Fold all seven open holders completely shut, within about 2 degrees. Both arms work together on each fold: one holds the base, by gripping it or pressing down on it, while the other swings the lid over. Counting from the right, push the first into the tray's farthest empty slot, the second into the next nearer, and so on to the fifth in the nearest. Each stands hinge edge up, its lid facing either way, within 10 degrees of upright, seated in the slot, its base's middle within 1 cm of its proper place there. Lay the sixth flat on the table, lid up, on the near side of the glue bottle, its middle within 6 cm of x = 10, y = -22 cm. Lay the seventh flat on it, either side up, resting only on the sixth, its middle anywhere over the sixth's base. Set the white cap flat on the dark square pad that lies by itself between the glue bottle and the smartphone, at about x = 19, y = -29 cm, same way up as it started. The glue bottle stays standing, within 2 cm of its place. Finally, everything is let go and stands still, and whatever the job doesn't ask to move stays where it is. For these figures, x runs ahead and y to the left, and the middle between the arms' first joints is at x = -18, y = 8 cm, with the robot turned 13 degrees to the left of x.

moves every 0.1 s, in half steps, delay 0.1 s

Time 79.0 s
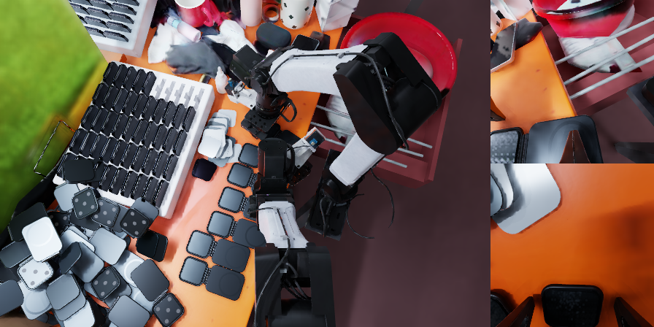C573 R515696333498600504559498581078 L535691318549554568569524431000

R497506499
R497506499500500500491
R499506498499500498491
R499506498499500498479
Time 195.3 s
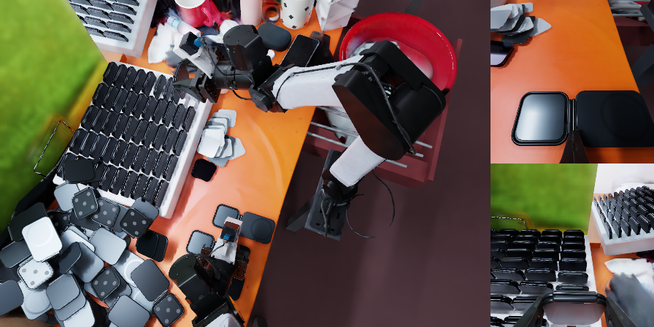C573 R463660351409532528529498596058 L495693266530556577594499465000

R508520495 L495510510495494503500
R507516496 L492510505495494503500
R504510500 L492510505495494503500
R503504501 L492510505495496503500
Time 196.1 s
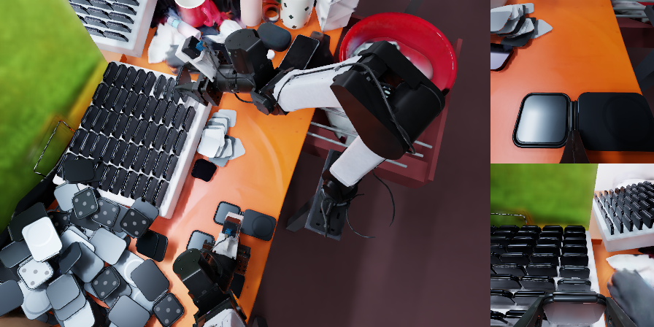C573 R464662350410533528529499596058 L496693268528557577594499466000

L498508497
L500508496
L498510494
L498508494
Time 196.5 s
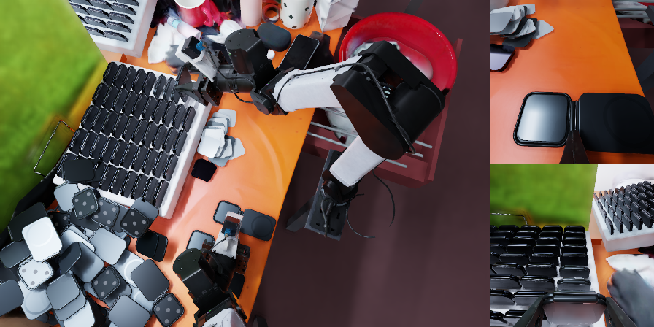C573 R464662350410533528529499596058 L495693268528557578594499467000

L500508496
L501508494
L501508494
L501508494
L500508496
R498502501 L500500496
R497504499 L498490497498498501500
R498510501 L497482495
R498510501 L497474495
R497512499 L498466494
R498512501 L498458497
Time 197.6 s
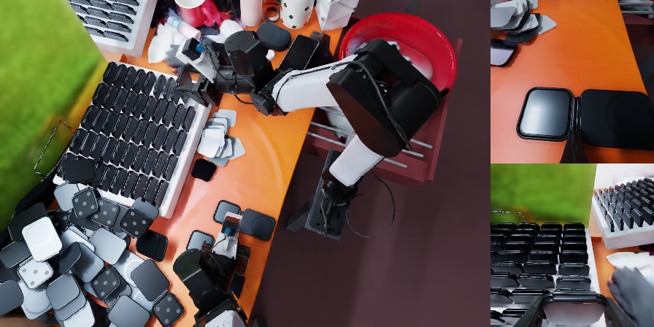C573 R464664350410534528530499596058 L495693267525560576595499469000

R498512501 L499448498507506500500
R496514500 L498438501513506501500
R496514500 L495428510517508504500
R494514502 L496422517519508504500
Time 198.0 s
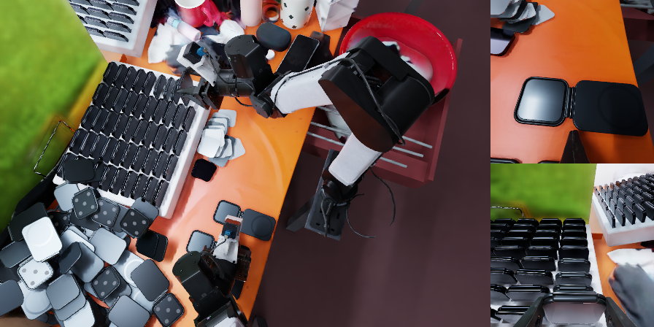C573 R464668350410535528530500596058 L495692264525564573595496471000

R494514502 L510430520521516510500
R494514502 L525436517524522518500
R494512499 L537446517525528524500
R494510499 L547452517526532526500
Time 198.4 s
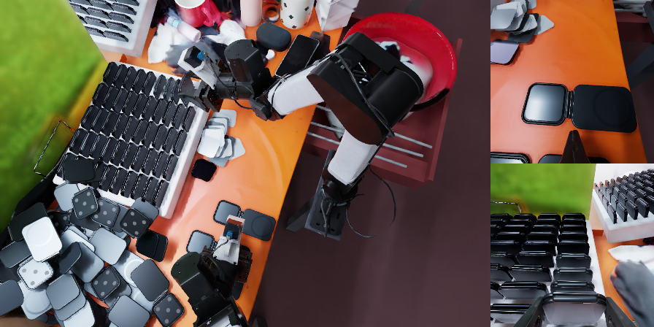C573 R464671350410535528530500595058 L496687264525564573595501467000

R497508499 L549460513526532529500
R497508499 L547460515527532528500
R497504499 L544456517530532531500
R497500499 L542452521532532532500
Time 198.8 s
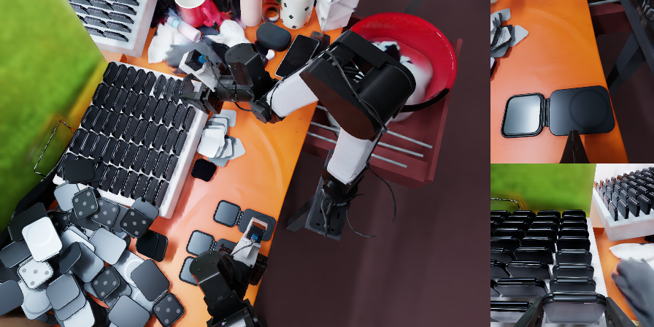C573 R464674350410534528530500595058 L504688263528566570588511455000

R497496499503500501514 L538452523532530527500
R499494498503500501511 L534456523531528525500
R499492498503500501507 L529460522530524521500
R498488497 L525464520529522519500
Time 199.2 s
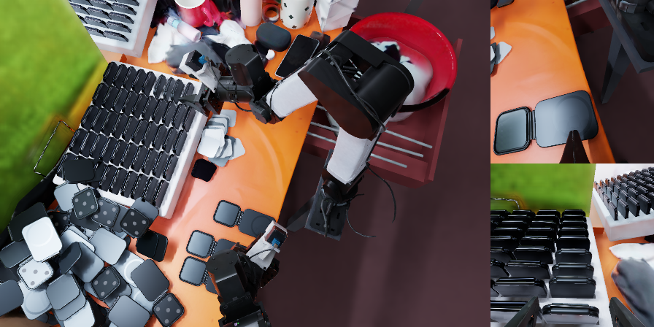C573 R464674350410534528530499595069 L509688262528566569580523445000

R504474495500500500500 L516466521528518513500
R507462493499500498500 L511468524527514509500
R515438486497500495500 L506470525527512504500
R520422483496500493500 L507474522524512504500
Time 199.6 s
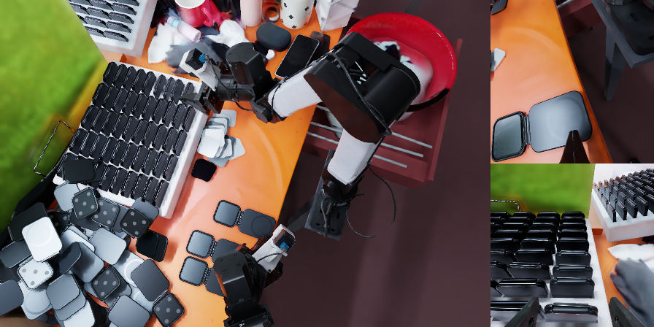C573 R465671350411534529530499595069 L511689262527567569576529442000

R526436459494502483500 L507472522523512502500
R529456438490502473500 L505468523524510501500
R535500403485504458500 L507466522524510501500
R542528385481504448500 L509466521523510499500
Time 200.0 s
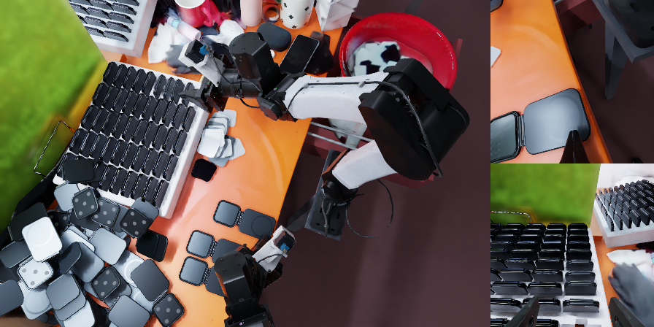C573 R468659343412538529530498595069 L511692262527567569575530441000

R550546375478508440500 L508462523523510499500
R559552374478512436500 L508462523522510500500
R566550369478516433500 L509462521522510500500
R570546369480520432500 L509462521521510499500
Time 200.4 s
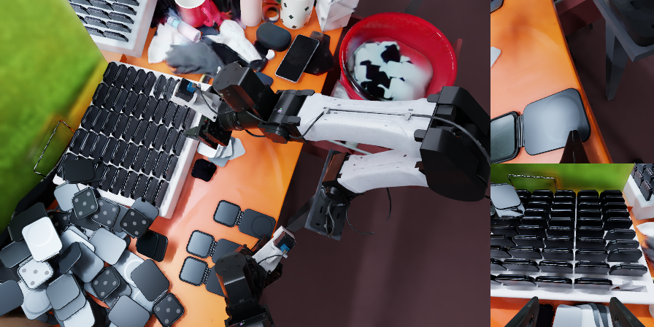C573 R471663320424561522527499596069 L511692262527566570575531441000

R575542369483522433500 L509462521521510499500
R577540369484524432500 L510464520518510498500
R574548376483522430500 L508470516516508499500
R573556381484522427500 L505476511512506500500
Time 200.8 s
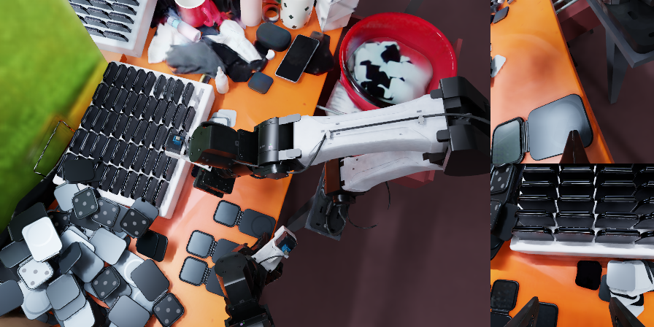C573 R478669293446583514526501597069 L512690263529563572573534441000

R565570420484520432509 L502484506507502500500
R555576448486518438509 L499492503
R542572477485514448506
R531562485485506458500
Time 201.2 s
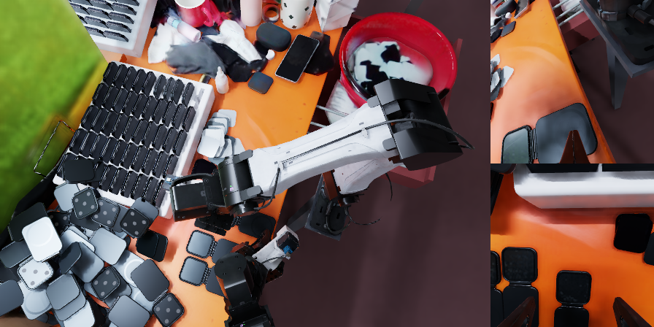C573 R485682279477597510531498595077 L512687265531559574572537441000

R521544491487504468500 L499504498
R517532496490502473500 L499504498
R512518497493500481500 L497504499
R512510500495500484500
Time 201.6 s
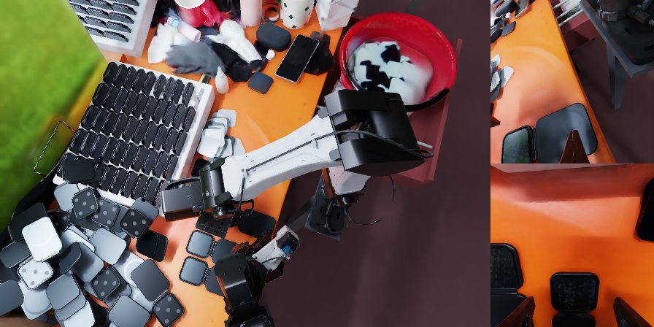C573 R487691278493600505534498594077 L512687265531559574572537441000

R510500501498498489500
R507496500499498491500
R507492500500498493500
R507492500500498493500
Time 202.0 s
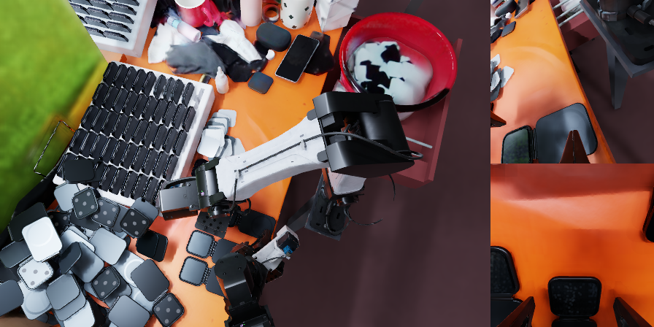C573 R487692278495600504535498594077 L512687265531559574572537441000

R510492501500498493500
R510492501500498493500
R512494500500498493500
R513498501500498493500
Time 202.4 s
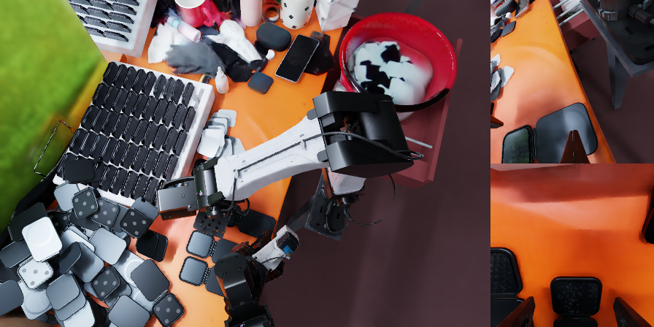C573 R487692277495600504535498594077 L512687265530559575572537441000

R510500501
R506500501
hold
hold
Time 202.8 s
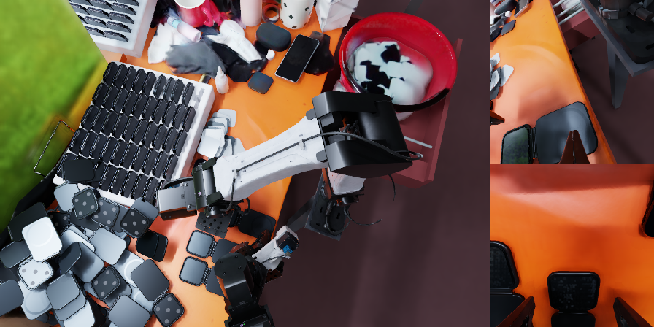C573 R488691277499600504534497594077 L512687265530560574572537441000

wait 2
R491510501499500506500 L502506496
R483520499498498508500 L501510494501498497500
R488530500498498508500 L501512494
R500536500499498503500 L501510494
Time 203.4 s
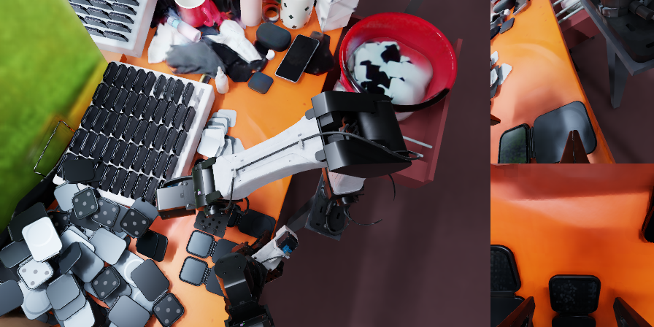C573 R487692278496600503534498594077 L512688264530560574573535441000

R511532502501500497500 L502506496
R511524502 L502502499
R510516501 L502504499
R511514502 L502504499
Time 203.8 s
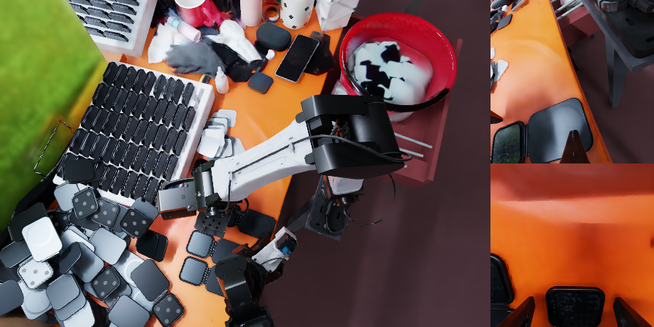C573 R487695278497600503533498594077 L512690264530560574574535442000

R510512501 L502506496
R510510501 L502504496
R508510502501500497492 L501504494
R510510501501500497492 L501504494
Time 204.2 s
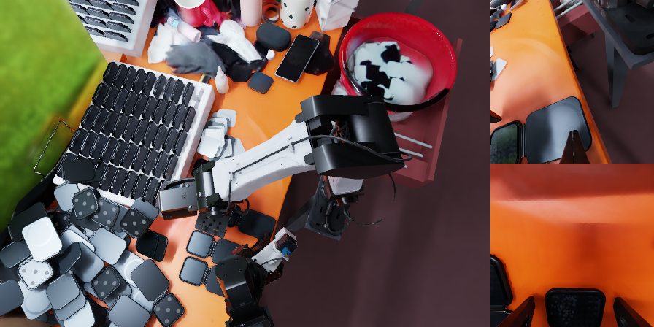C573 R487696278496600503533498594076 L512691263530560574574535442000

R508508502501500497479 L503506493
R506506501501500497483 L503506493
R503504501500500500483 L505506492
R503504501500500500489 L504510488
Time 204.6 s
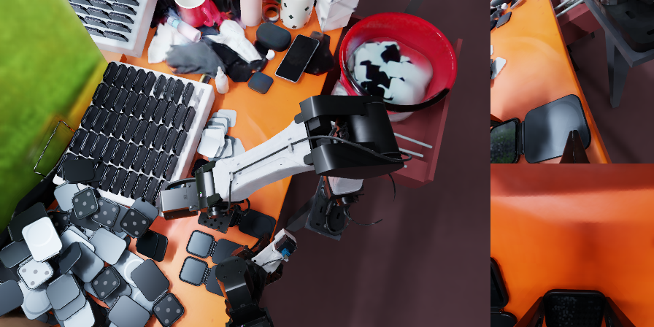C573 R488696278497600503533498594057 L512692263530560575574535442000

R497500499500502504490 L505514485
R492498498504502509490 L505518482
R483492499508504523490 L506522480
R473486503511506536490 L506524477
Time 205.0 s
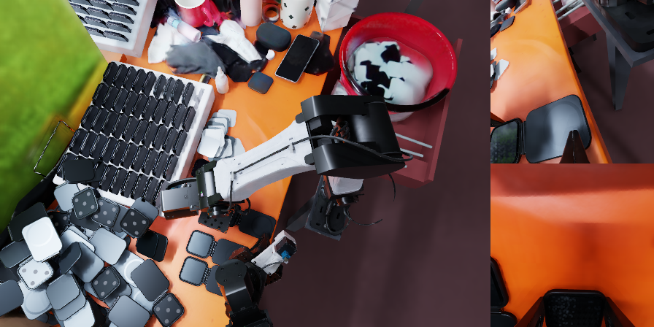C573 R488696278496600504534498594056 L512692263530557577574538444000

R472476504517506549490 L505526475493502500500
R469470503520508556490 L507528474490502499500
R472464504522510564490 L507528474488502500500
R475460502522510567490 L507528474488502500500
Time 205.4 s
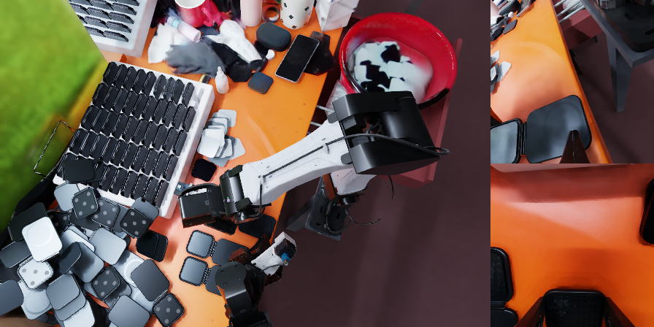C573 R488694278476597511534498594056 L512692263530555578573539444000

R481460500522510567490 L507528474488500500500
R486460500521510565490 L507528474487500499500
R493464500516510558490 L507528474487500499500
R499470498515508552490 L506528477487500499500
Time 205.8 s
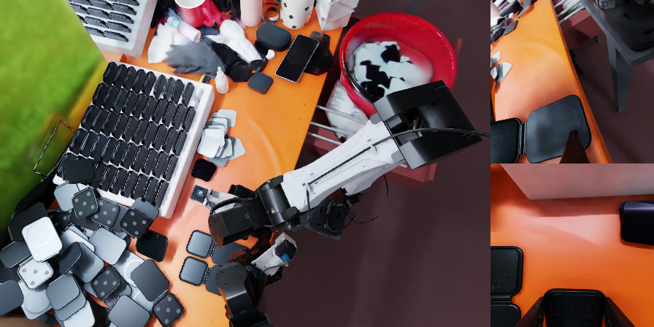C573 R488691278449583521535497594056 L512692263530555578573540444000

R503478498511506538490 L506526477487500499500
R509486499508504528490 L506524480486500497500
R509494499505502516490 L506524480488500496500
R512500500503502508490 L507522481488500496500
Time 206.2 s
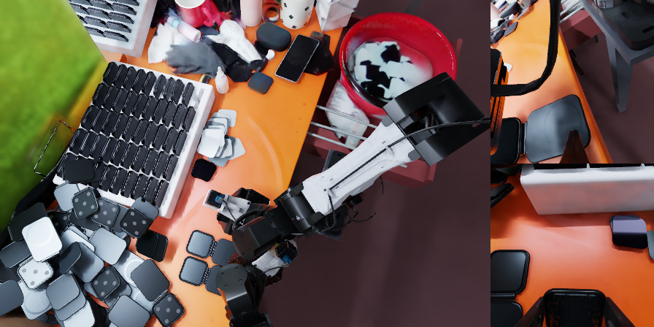C573 R489689277435571527535497594056 L512692263530555578572541444000

R512504500500500500531 L507522481488500496500
R512506500501500497531 L505522482488500496500
R506504501498500494520 L507522481488500496500
R493494497494500494500 L507522481487500494500
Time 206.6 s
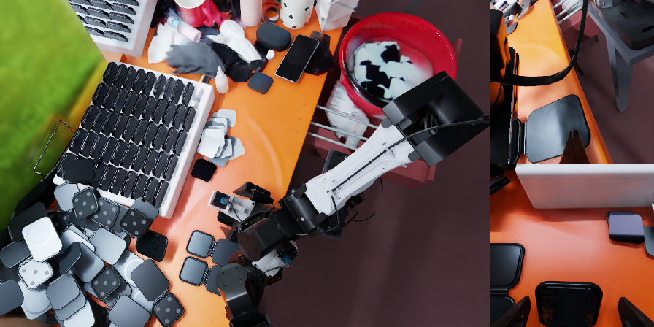C573 R491691278435571528534494594085 L512692263530555578572541444000

R483492499489500483500 L507522481487500494500
R471488500486500475500 L507522481487500494500
R460484497482500464500 L507522481487498494500
R461486494479496456500 L507522481487498494500
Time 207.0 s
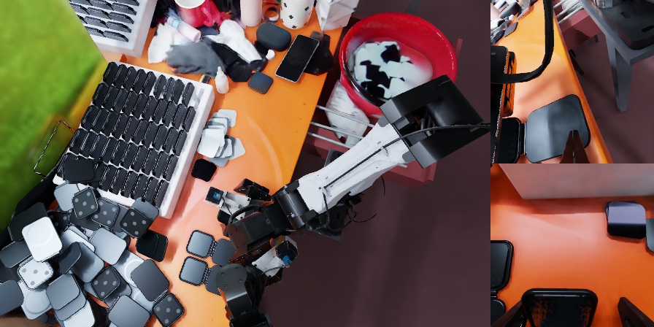C573 R490692280445579527536494593086 L512692263530555578572541444000

R468490495476494449500 L507522481488500496500
R477494494474492445500 L507522481488500496500
R484494494476492449500 L507522481487500494500
R488492493477492453500 L507522481487500494500
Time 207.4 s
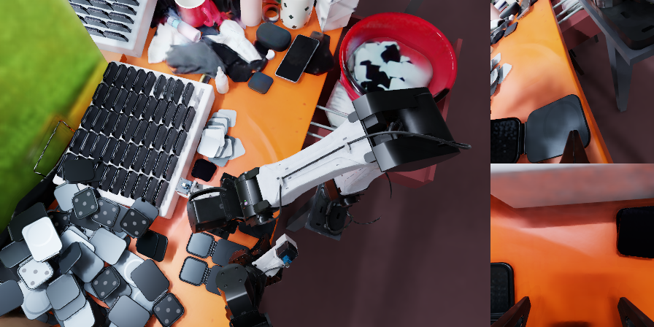C573 R484692281467593518537495593086 L512692263530555578572541444000

R495490492482494464500 L507522481487500494500
R497488492485494474500 L507522481487500494500
R502486492492494484500 L507522481487498494500
R498484494495496492500 L507522481487498494500
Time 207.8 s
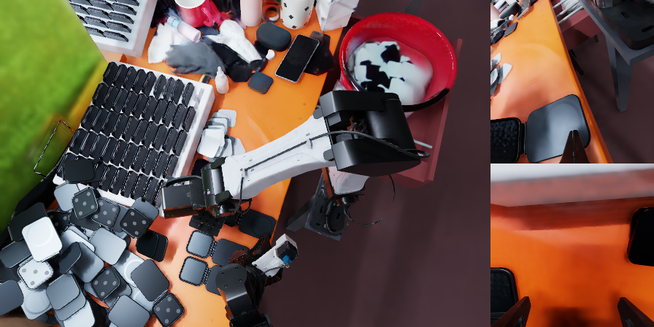C573 R483692281485598509535497594086 L512692263530555578572541444000

R495484496499498498460 L507522481487498494500
R491484497498498501460 L507522481487500494500
R487484499499500503469 L507522481487500494500
R487484499499500503489 L507522481488500496500
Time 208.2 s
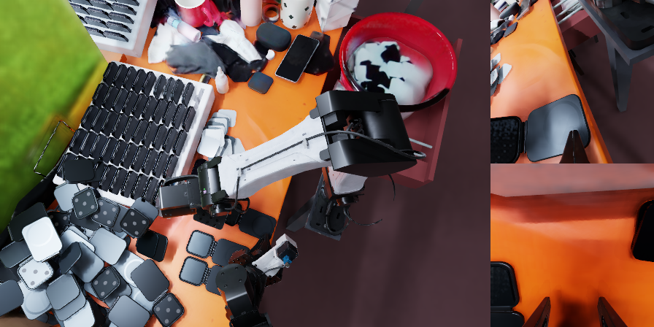C573 R483692280488599507534497594045 L512692263530555578572541444000

R490486499499500503494 L507522481488500496500
R493492500 L507522481487498494500
R496496500 L507522481487498494500
R496496500 L505522482488498496500
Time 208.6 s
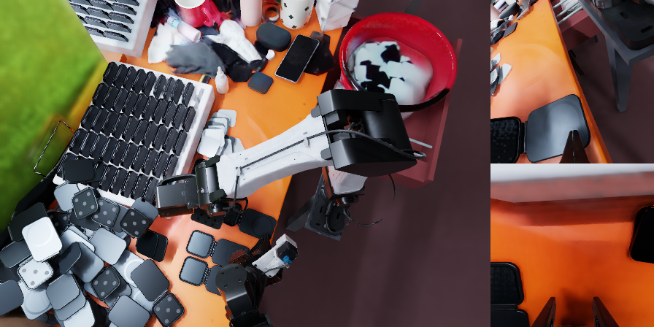C573 R482691280487599507534497594037 L512692263530555578572541444000

R496496500 L507522481488500496500
R496496500 L505522482488498496500
R497498499 L505522482488498496500
L505522482488498496500
L505520482488500496500
L505520482488500496500
L505522482488498496500
R504498500 L505522482487498494500
R509500499501504502500 L505520482487498494500
R512500500 L505520482488498496500
R517500501 L505522482487498494500
R522500500502504499500 L505520482487498494500
R524498496 L505522482488498496500
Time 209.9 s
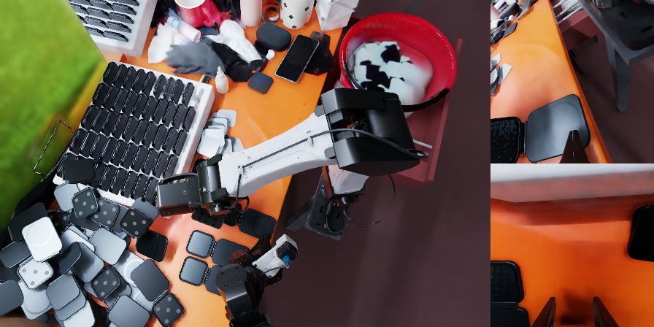C573 R483690280487599507534498594037 L512692263530555578572541444000

R527496494500504496500 L505520482488498496500
R532494494501504494500 L505520482488498496500
R536492493499504491500 L505520482488498496500
R543490489499502487500 L505520482488498496500
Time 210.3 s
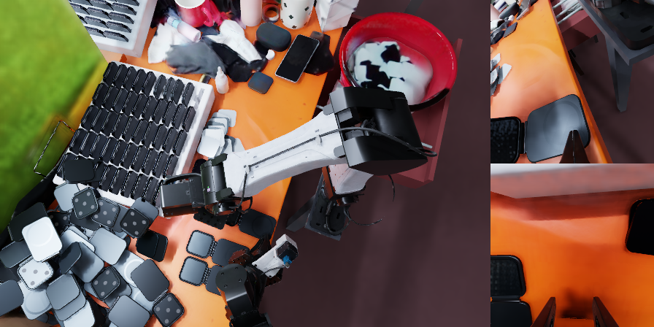C573 R484689279486599507535499594037 L512692263530555578572541444000

R549490487496502483500 L505520482488498496500
R557490485496502479500 L505520482488498496500
R566490484494502473500 L505520482488498496500
R571492481493502467500 L505520482487498494500
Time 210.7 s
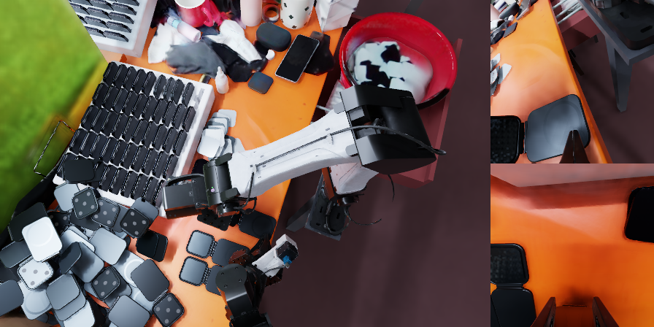C573 R487686278488599506535499594037 L512692263530555578572541444000

R582498476489502462500 L505520482488498496500
R587500472488502460500 L505522482488498496500
R584510475488502460500 L505522482488498496500
R577518476489502462500 L505520482488498496500
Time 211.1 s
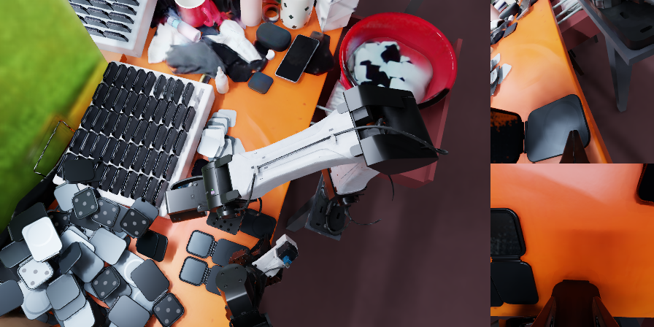C573 R496685275502600500535499594037 L512692263530555578572541444000

R561530477488502467500 L505520482488498496500
R554540477489502469500 L505520482488498496500
R546546482492502477500 L505520485488498496500
R537546488495502482500 L505518485488498496500
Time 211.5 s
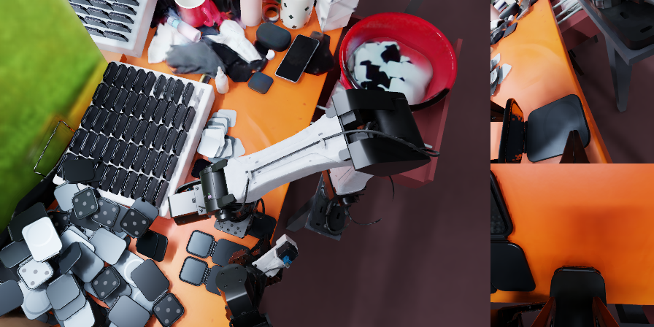C573 R502688272514599494535500594037 L512692263530555578572541444000

R528544492499502487500 L506514487488498496500
R521540496501500490500 L507510488490498495500
R522534498502500492500 L509506492490498495500
R523528499502502492500 L508502495491498497500
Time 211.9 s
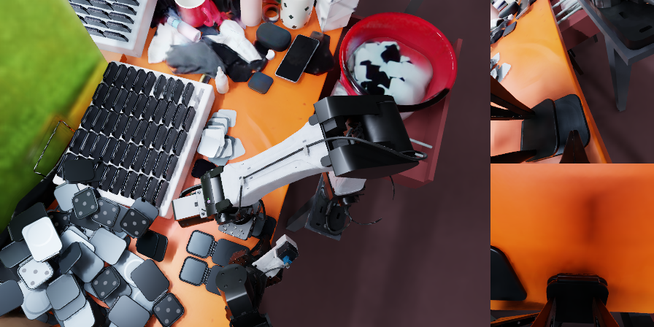C573 R504693271519598493535500594037 L512692262530555578572541444000

R523522499501502490500 L509496499493498497500
R523520499502502489500 L508490502499500498500
R524520501502502489500 L507484507
R524520501502502489500 L507478510504500500500
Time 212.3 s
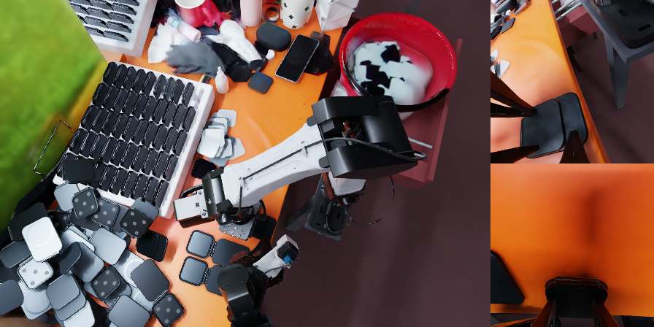C573 R505693271519598493535500594037 L512692261529557577572540443000

R524516501502502489500 L506474513507502500500
R524512501502502489500 L504468517512502500500
R521500503501500487500 L503464519514502500500
R515488505501500487500 L505458523517502501500
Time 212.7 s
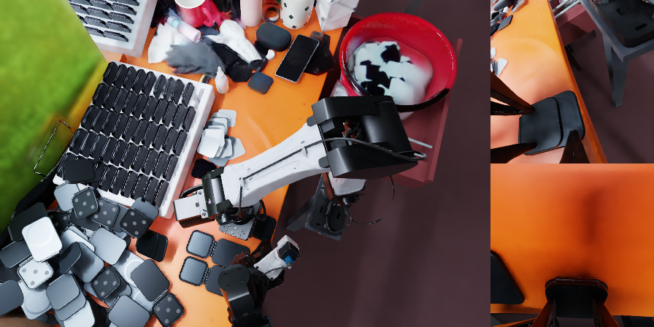C573 R505693271519598493535500594037 L512692261528559576572539443000

R505484511502500489540 L505450526521504503500
R493484514502500492540 L503442531524504504500
R497494514502500492524 L503438534527504504500
R507504510502500489500 L502434539529504505500
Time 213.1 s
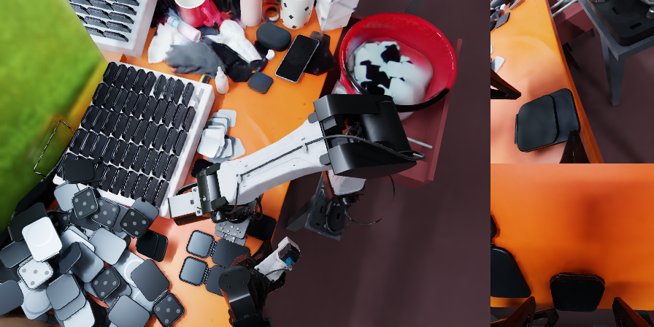C573 R502691272518598492535501593076 L513692259528560575573537442000

R515506505502498489500 L501434542530504507500
R515506505502498489500 L499434543532504505500
R512504504502500492500 L498434544532504505500
R512504504502500492500 L498432544532504505500
